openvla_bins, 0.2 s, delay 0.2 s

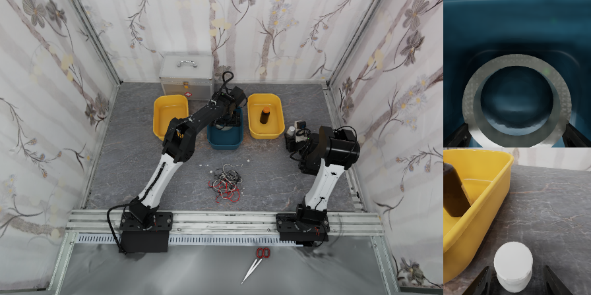R 332 -62 1113, -21 -59 78, 97 -20 11, 55. L 13 -114 1122, -3 22 98, 100 2 2, 94. Camera 963, 0 -48 -88

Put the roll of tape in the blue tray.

128 128 128 128 128 128 148 128 128 128 128 128 128 195
